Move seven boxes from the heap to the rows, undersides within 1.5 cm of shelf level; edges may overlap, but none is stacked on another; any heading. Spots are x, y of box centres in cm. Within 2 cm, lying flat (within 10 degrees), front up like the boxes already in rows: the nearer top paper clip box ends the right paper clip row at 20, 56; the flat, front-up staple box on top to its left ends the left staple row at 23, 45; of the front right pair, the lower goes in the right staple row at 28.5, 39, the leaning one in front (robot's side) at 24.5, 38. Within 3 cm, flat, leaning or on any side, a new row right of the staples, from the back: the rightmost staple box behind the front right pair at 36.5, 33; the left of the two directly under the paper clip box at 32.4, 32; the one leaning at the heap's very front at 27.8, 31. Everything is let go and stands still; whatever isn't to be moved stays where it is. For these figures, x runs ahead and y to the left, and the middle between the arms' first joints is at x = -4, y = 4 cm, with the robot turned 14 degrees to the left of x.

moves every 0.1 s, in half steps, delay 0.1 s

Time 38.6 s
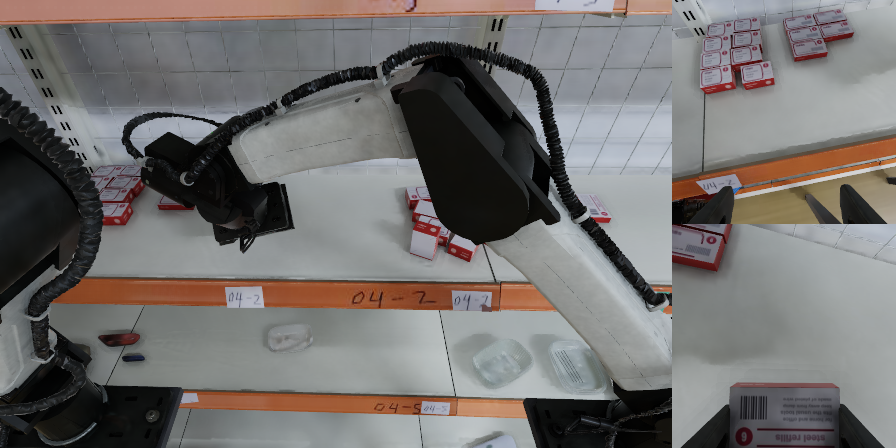C542 R464607374502576565598487513064 L396586342516566574598501478068

R458522576491498520490 L513496501503500493500
R479526558500496509490 L508498501502498495500
R495530537504496500490 L504500500
R496528529506496496490
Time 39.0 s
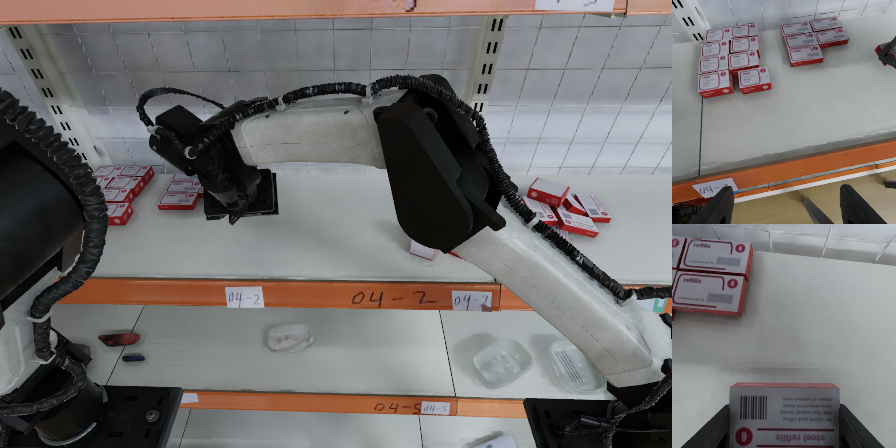C542 R458610385494579562599500510064 L398585343517564575598500478068

R501528529504498495490 L503504499
R509534530503500493490 L503504499
R508524526503500493490 L501504498
R504506521506498496490 L501504498
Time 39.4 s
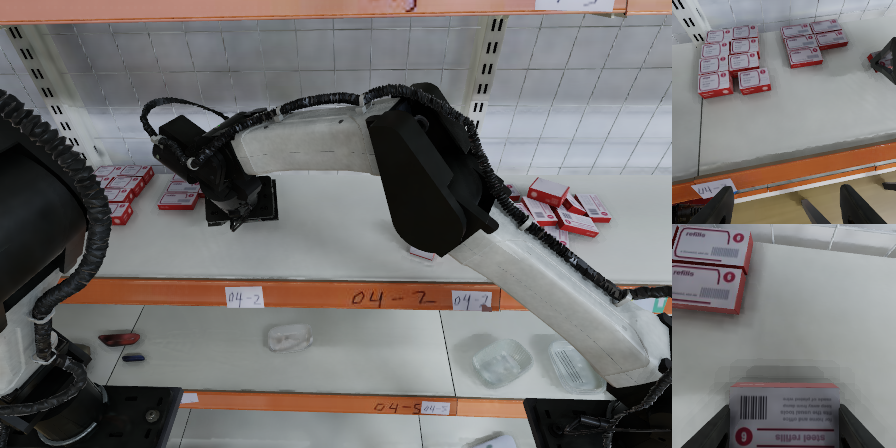C542 R457614386494579561599499511064 L398585343517564575598499479068

R504492521505500498490 L498508499
R505490519505500498490 L498510499496500500500
R507490518506500496490 L498510499
R507490518506500496490 L496510498
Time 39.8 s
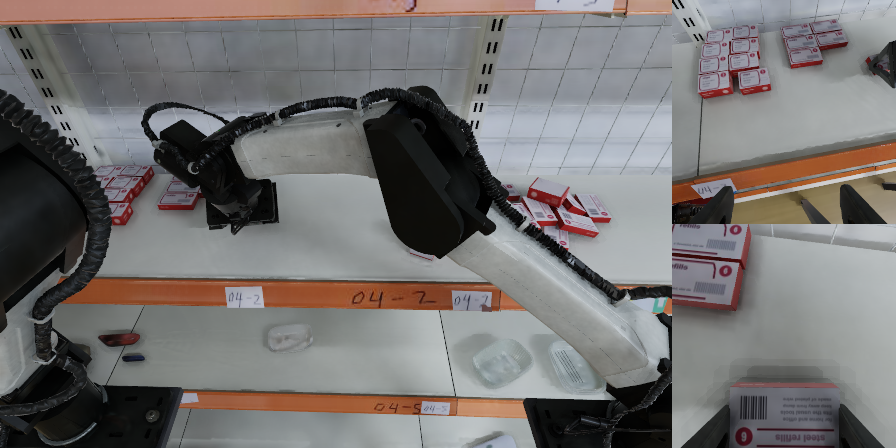C542 R457615386494579561599498511064 L398585343517564575598499479068

R506490520505500498490 L496510498
R506490520505500498490 L496510498
R507490518506500496490 L496510498
R507490518 L496510498
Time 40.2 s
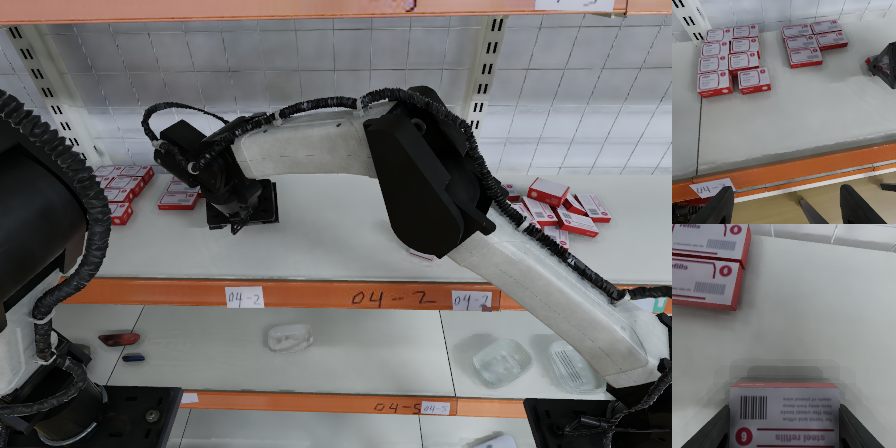C542 R457615386494579561599498511064 L398585343517564575598498479068

R505490518 L495508498
R503490514 L495506498
R499494508 L496504498
L496502498
